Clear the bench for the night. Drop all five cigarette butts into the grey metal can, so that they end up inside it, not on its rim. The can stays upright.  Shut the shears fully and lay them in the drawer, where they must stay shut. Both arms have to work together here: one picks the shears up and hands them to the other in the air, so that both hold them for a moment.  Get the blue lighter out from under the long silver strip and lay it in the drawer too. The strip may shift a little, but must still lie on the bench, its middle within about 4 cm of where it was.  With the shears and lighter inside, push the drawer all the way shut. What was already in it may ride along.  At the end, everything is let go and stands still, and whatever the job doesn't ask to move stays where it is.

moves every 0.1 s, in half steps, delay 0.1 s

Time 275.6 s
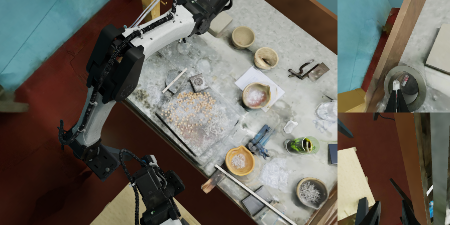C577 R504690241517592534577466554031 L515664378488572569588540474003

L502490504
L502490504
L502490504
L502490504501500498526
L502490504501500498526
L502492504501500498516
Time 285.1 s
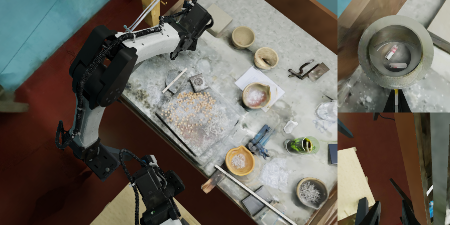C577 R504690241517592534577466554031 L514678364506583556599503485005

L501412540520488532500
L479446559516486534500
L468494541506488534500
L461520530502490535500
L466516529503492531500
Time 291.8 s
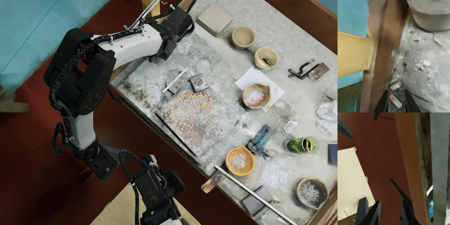C577 R504690241517592534577466554031 L488677358482584552579544457022

L505492509493510499500
L506498508490508502500
L502508501486510504500
L500512500486508504500
L500512497486508504500
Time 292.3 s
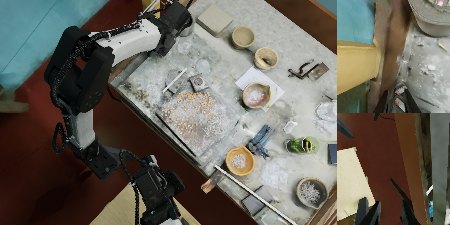C577 R504690241517592534577466554031 L487676361482584551577544454022

L501508496490506502500
L503506497492504501500
L503504497493504499500
L503504497493504499500
L503504497494502500500
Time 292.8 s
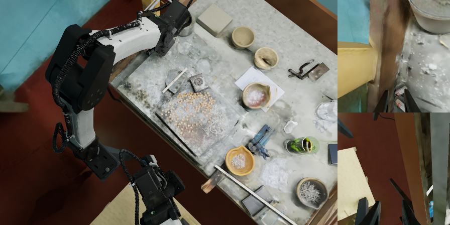C577 R504690241517592534577466554031 L487677361482585549576543452022

L503502497494502500500
L503502497494502500500
L503502497494502500500
L503502497
L503502497
L503502497
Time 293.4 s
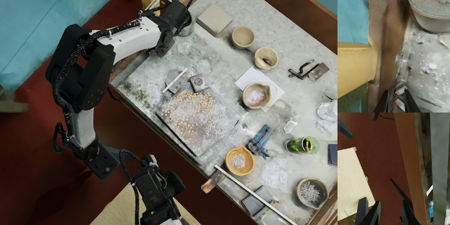C577 R504690241517592534577466554031 L487677361482586548576543451022

L503502497
L504502498
L504502498
L501504498
L500504497
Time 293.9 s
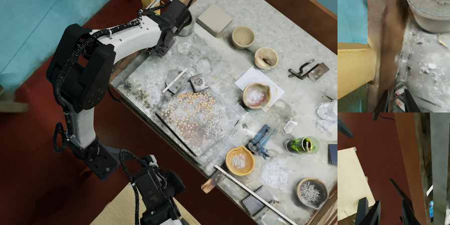C577 R504690241517592534577466554031 L487677361482586547576543451022

hold
hold
L503502497
L503502497
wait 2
L503508497
L503514497497502503500
L504516495
L502518494497502503500
L502516494497500503500
L503514497
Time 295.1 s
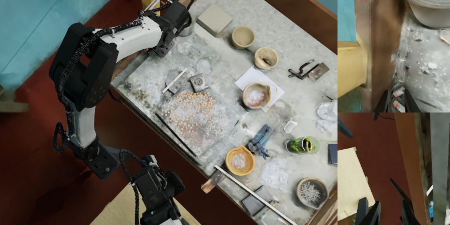C577 R504690241517592534577466554031 L487680360481587545575542449022

L501518496497500503500
L501516496497500503500
L501514496
L502516494497500503500
L501522493496500505500
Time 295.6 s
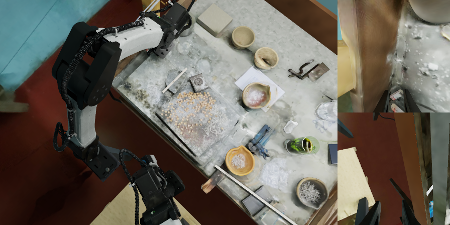C577 R504690241517592534577466554031 L487682360480588544574543449022

L499524492495500503500
L498526490493500505500
L496532489492500506500
L500500500500500500500
L500500500
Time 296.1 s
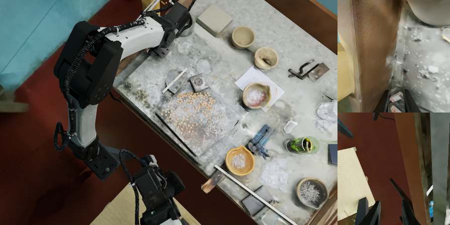C577 R504690241517592534577466554031 L487682361480588544574543448022

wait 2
L493502502500498500500
L486502504
L486502504
L487506502499496502500
L487508502
L485514503497496503495
L482518503496496502495
L483520501497496503500
L480520502496496505495
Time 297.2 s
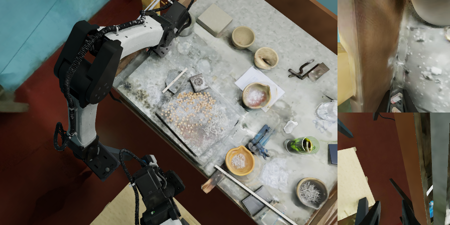C577 R504690241517592534577466554031 L486683361480588543575542449017

L477522502496494505500
L479522500496494505500
L479520500496494505500
L479520500498496506500
L479520500498496506500
L477520499498496506500
L477520499498496506500
L477522499498496506500
L479520500498496506500
L476524501495496506500
L474526499495496506500
L474526499495496506495
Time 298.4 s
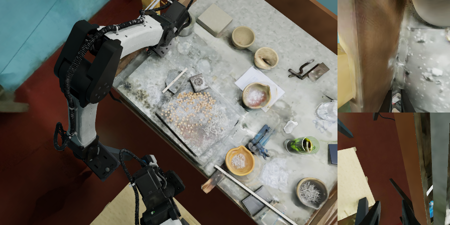C577 R504690241517592534577466554031 L486683362480588543575541449013

L474526499496494507495
L473526501496494507500
L473524501498494509500
L473524501497496510500
L473524501497496510500
L483512499499496507500
L494500495502498504500
L502486494504498501500
L512472492507500498500
L516460493511500496500
L518448494514498496500
L527456496521502510500
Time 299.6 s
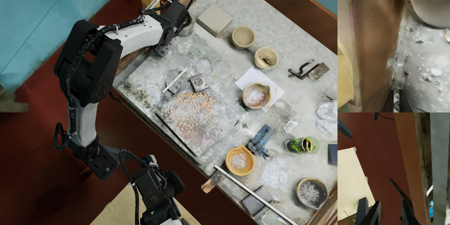C577 R504690241517592534577466554031 L487683361481589542575541448008

L531464500525504523500
L551446517530504523500
L565432534531504519500
L565422547528502508500
L557418550523500501500
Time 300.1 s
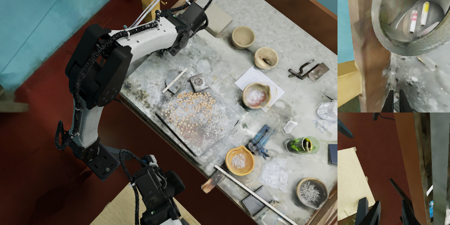C577 R504690241517592534577466554031 L500674365479581555569553450008

L549428554518498497500
L543448552515498497500
L535468542513498500500
L518488523506498505500
L517492517509498505500
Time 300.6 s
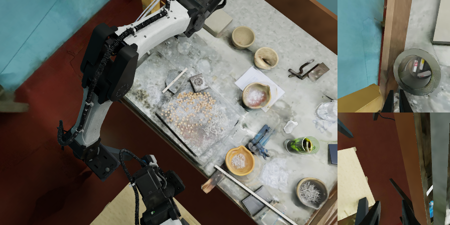C577 R504690241517592534577466554031 L509663376484576562572552455008

L520490517510498503500
L526488519513498500500
L527486518513500500500
L524488512513500500500
L525488511513500500500
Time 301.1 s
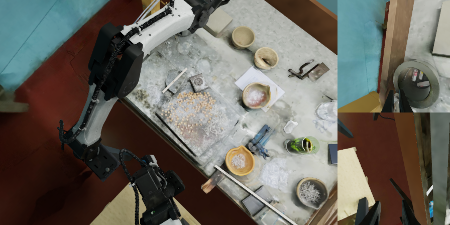C577 R504690241517592534577466554031 L512663379484575564573553456008

L525488511513500500500
L528486513514500499500
L525486511514500499500
L524484512514498499500
L524484512514498499500
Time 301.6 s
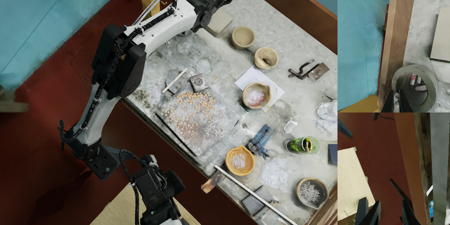C577 R504690241517592534577466554031 L514663380484574565573554457008

L522484511514498499500
L518488507511498499500
L516488506511498499500
L515488504511498499500
L515490504511500499500
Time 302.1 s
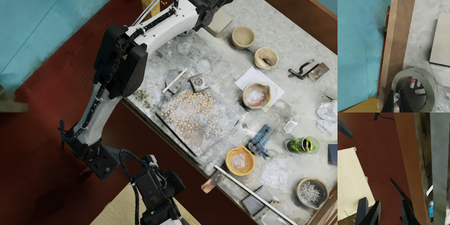C577 R504690241517592534577466554031 L515662381484573567573554458008

L515488504510500498500
L515490504510500498500
L514490502510500498500
L514490502510498498500
L513490503508498499500
L514490502508500499500
L514490502508500499500
L514490502508500499500
L514490502508500499500
L513490503508498499500
L513490503508498499500
L509492505508498499500
L506494505507498498500
L505496507507498498500
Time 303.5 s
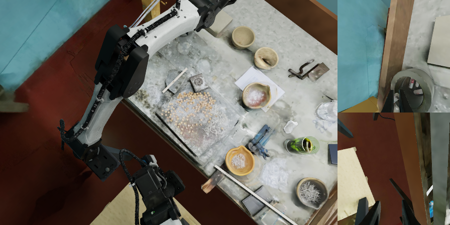C577 R504690241517592534577466554031 L516662381484572568572555458008

L503496505507498498500
L503496505
L503498503
hold
hold
